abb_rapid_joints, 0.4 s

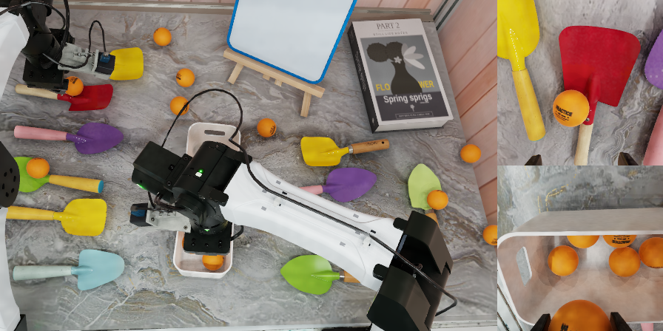R joints 59 107 94 -77 1 -26, 182 -8 128, 0 -2 -100, 100 -9 0, 39. L joints -4 136 131 -75 0 90, 501 270 95, 17 -1 -99, -98 7 -17, 54. Camera -4 0 856, 38 -10 -92, -4 -100 9
T_ROB_R: MoveAbsJ [58.6,107.1,93.8,-77.5,0.9,-25.9], vmax, fine, tool0;
T_ROB_R: g_MoveTo 38.7;
T_ROB_L: MoveAbsJ [-3.9,136.1,131.5,-75.1,-0.3,90.0], vmax, fine, tool0;
T_ROB_L: g_MoveTo 54.0;

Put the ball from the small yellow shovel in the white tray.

T_ROB_R: MoveAbsJ [57.4,109.8,86.4,-67.1,0.9,-27.2], vmax, fine, tool0;
T_ROB_R: g_MoveTo 34.7;
T_ROB_L: MoveAbsJ [-3.2,137.1,131.3,-73.5,1.9,62.1], vmax, fine, tool0;
T_ROB_L: g_MoveTo 54.8;
